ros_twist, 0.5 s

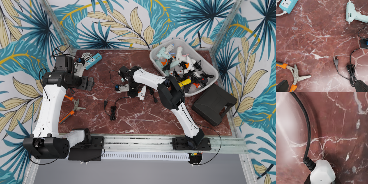R 309 47 29, -2 7 -100, 100 -2 -3, 27. L 268 292 250, 50 -10 -86, -20 -98 0, 91. Camera -167 -9 928, 49 2 -87, 2 -100 -2

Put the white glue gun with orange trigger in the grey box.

right_twist: {linear: {x: 0.072, y: -0.058, z: 0.253}, angular: {x: 0.20, y: -0.20, z: -0.19}}
right_gripper: {position: 0.000}
left_twist: {linear: {x: 0.000, y: 0.000, z: 0.000}, angular: {x: 0.00, y: 0.00, z: 0.00}}
left_gripper: {position: 0.092}
